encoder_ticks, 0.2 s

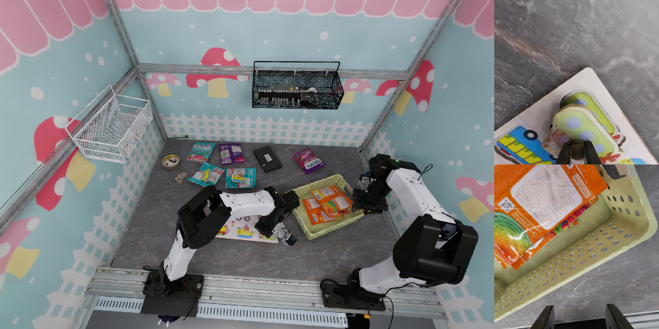R joints -11 89 74 -76 0 -1, 261 -354 143, -2 0 -100, -17 -98 1, 43. L joints -58 118 84 -54 -1 70, 211 -21 31, 3 -2 -100, -79 61 -3, 11. Camera -117 55 833, 64 3 -77, 6 -100 1
1925,3059,2890,1188,2049,2041,43,1392,3387,3004,1430,2035,2844,11

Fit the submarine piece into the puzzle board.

1925,3059,2890,1188,2049,2041,44,1384,3395,3014,1422,2026,2831,6
